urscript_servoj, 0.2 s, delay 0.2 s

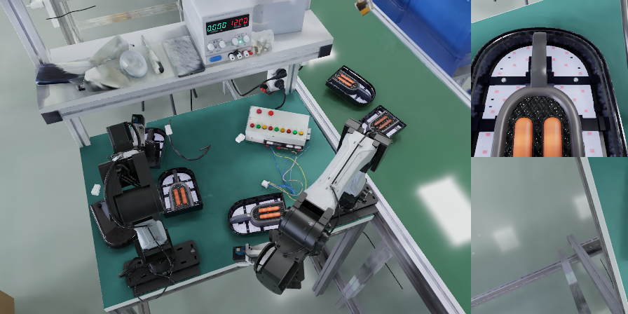R joints 123 106 100 -85 9 53, -160 21 168, 14 8 -99, 93 -36 10, 78. L joints 2 81 33 0 18 17, 348 240 69, 65 -29 -70, -39 -92 1, 71. Camera -425 224 1031, 55 -20 -81, -34 -94 0
servoj([2.1406, 1.8516, 1.7488, -1.4834, 0.1596, 0.9274]) # right
rq_move(44) # right
servoj([0.0352, 1.4085, 0.5839, -0.0058, 0.3226, 0.3054]) # left
rq_move(64) # left

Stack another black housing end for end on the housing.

servoj([2.1406, 1.8516, 1.7504, -1.4858, 0.1608, 0.9284]) # right
rq_move(42) # right
servoj([0.0352, 1.4858, 0.6062, 0.0808, 0.3218, 0.3033]) # left
rq_move(65) # left
